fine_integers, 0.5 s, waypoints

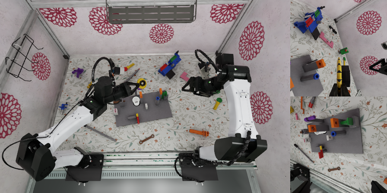R 297 -243 271, 22 53 -82, 1 -84 -54, 73. L 333 12 262, 53 -79 -32, -28 -52 81, 6. Camera -42 -35 905, 44 1 -90, -1 -100 -2
29661,-24325,27092,-25522,716,-2936,7286,33280,1239,26218,19693,426,7695,555

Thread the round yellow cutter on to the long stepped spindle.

32443,-18127,28259,-22526,3809,624,7365,33281,1238,26222,19692,426,7695,0
